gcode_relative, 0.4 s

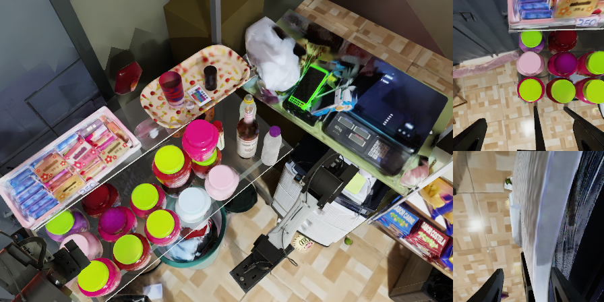R 45 -546 -47, 5 -21 -98, 21 -95 22, 52. L 276 236 407, 49 1 -87, 1 -100 -1, 92. Camera -69 16 1231, 35 -29 -89, -64 -77 0

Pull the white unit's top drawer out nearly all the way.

T1 G91 G1 X4.9 Y-21.0 Z22.7 A-4.0 B-0.6 C-0.3 S51.5
